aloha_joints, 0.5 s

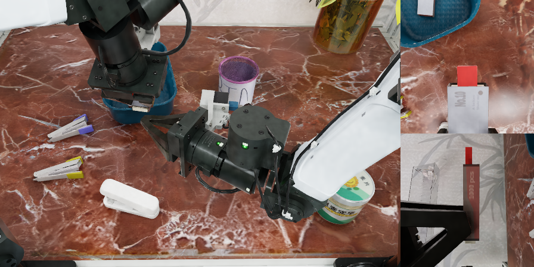R joints 67 102 29 71 10 90, 199 91 173, 54 84 -1, 0 -1 -100, 0. L joints -45 83 74 -64 -10 -32, 241 108 183, 32 -8 -94, -20 -98 2, 30. Camera -164 24 571, 65 -2 -76, -1 -100 2
[-0.780, 1.457, 1.300, -1.120, -0.170, -0.552, 0.33, 1.169, 1.776, 0.508, 1.246, 0.176, 1.567, 0.00]

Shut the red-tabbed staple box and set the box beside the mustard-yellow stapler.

[-0.786, 1.479, 1.303, -1.129, -0.199, -0.580, 0.30, 1.168, 1.842, 0.574, 1.244, 0.194, 1.575, 0.00]
